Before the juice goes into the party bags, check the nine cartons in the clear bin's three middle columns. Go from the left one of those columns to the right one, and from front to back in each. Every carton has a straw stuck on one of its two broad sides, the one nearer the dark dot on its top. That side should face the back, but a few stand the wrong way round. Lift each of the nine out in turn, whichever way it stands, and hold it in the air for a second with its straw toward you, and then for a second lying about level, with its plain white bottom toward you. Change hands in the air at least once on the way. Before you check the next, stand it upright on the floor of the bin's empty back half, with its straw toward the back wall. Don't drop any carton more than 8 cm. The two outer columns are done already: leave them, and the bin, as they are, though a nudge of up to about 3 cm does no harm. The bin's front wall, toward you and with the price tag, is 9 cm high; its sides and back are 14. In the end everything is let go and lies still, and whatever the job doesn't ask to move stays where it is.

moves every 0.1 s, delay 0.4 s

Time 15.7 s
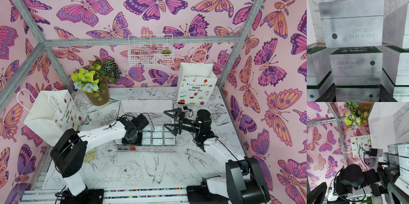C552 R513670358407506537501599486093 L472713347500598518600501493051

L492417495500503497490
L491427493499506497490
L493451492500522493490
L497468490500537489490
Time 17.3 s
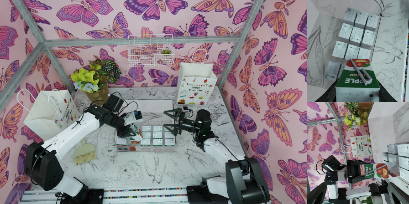C552 R513670358407507537501599486093 L477683348561579506514497401050

L521448496576536449490
L515451494573530452490
L509458492561523460490
L504463489552519467490
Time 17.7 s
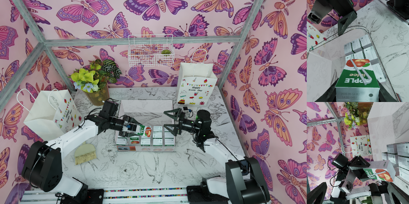C552 R513671358407507537502599486093 L484683349587548504477549416050

L500465486541515474490
L498467484531512481490
L496470484522509487490
L496474486515507491490
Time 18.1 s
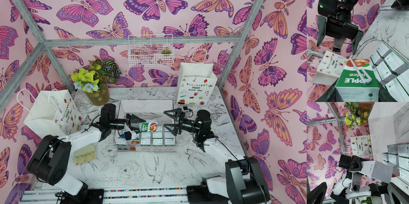C552 R513670358407506537501599487093 L489679352598518502485586452050

L496482488510506494490
L496487489507505496490
L496490490505504497490
L496491492504503497490
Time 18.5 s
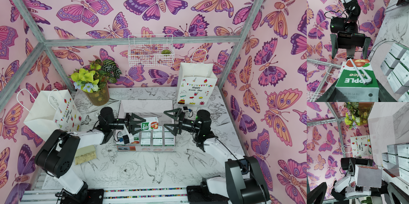C552 R513671358407506537501599487093 L490674352600504498496597475050

L497492495504502498490
L498492497503501498490
L499494499
L500495500
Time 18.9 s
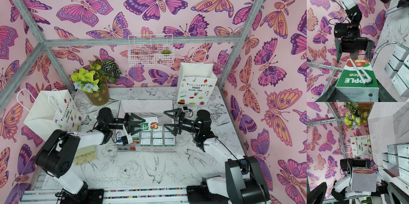C552 R513671358407506537501599487093 L490672349600501494498598479050

L500497500
L500498501
hold
hold
